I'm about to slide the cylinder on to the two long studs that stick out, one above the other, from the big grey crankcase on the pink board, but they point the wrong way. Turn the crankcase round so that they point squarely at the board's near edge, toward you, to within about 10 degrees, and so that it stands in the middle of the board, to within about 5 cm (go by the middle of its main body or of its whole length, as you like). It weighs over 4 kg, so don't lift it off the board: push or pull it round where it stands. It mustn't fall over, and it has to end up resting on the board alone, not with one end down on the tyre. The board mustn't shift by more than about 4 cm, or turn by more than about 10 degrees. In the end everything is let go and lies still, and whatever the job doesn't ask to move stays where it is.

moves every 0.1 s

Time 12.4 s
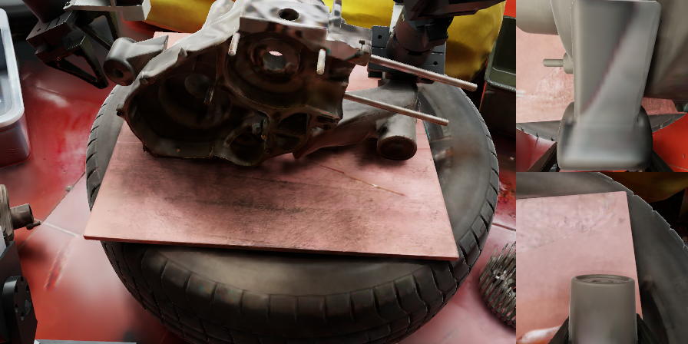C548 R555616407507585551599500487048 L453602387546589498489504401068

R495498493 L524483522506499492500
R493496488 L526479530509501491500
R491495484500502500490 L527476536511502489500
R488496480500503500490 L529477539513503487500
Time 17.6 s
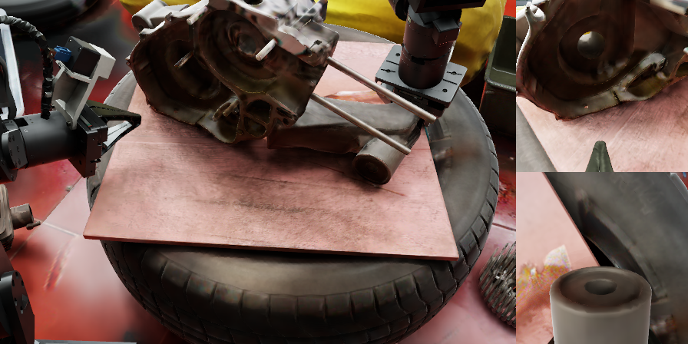C548 R560621388514597522585500447049 L465611372572530562566498425000

R499500502 L501499508503492498500
R499500502 L502500507503493498500
R499500502 L500499507503494500500
R499500502 L496498508503495501500
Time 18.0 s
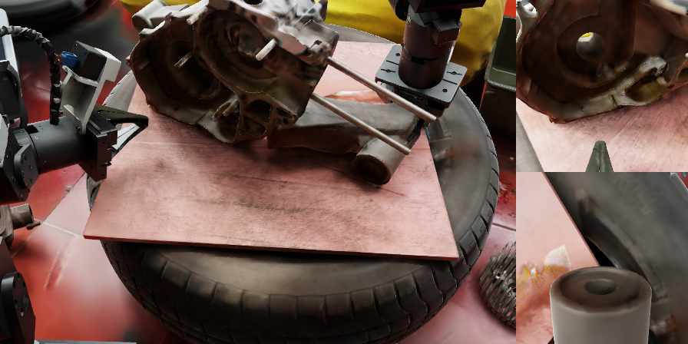C548 R560621388514597522585500447049 L467611372571527565568496427000

R499500502 L494497508503496502500
R499500502 L495499506502497501500
R499500502 L496501505501497501500
R499500502 L496501505501497502500
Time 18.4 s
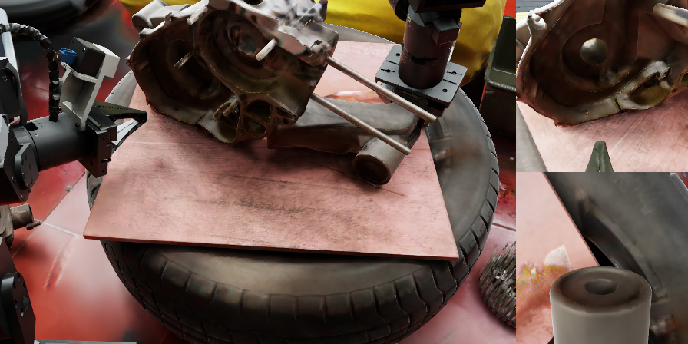C548 R560621388514597522585500447049 L467610373570526567569498428000

R499500502 L496502504
R499500502 L497502503
R499500502 L498501502
R499500502
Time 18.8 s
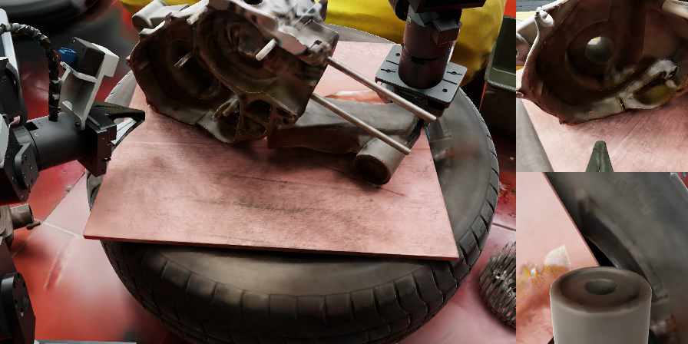C548 R560621388514597522585500447049 L466610374568527568571499429000

R499500502
R499500502
R499500502
R499500502500500501505 L509504507
R499500502 L518507514
R499497501501499501500 L520505522
